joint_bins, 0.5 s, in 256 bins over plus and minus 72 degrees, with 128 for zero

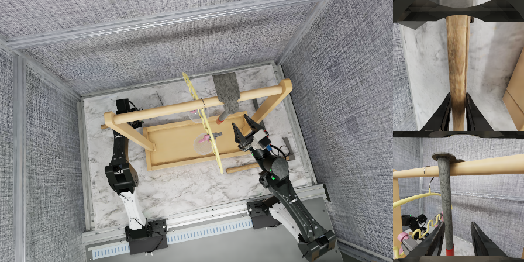R joints 18 62 48 33 -7 0, 350 -166 442, 85 41 33, 41 -91 6, 47. L joints -1 146 126 -50 11 84, 573 257 30, 35 -20 -92, -94 -8 -34, 25. Camera 179 16 1168, 22 -4 -97, -18 -98 0

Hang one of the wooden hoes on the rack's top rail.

110 112 132 98 152 128 132 136 87 114 132 137 81 0
